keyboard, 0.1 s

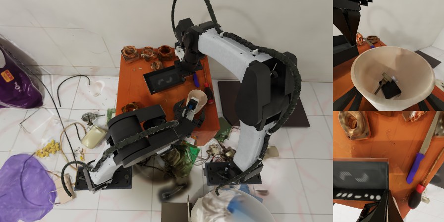R 89 549 388, -7 99 13, 94 2 34, 3. L 131 598 264, 48 21 85, 87 -3 -49, 93. Camera 641, 2 93 37, 100 -2 0

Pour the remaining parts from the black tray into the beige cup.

R> a1 f11 w3 x3 L> a8 r2 s11
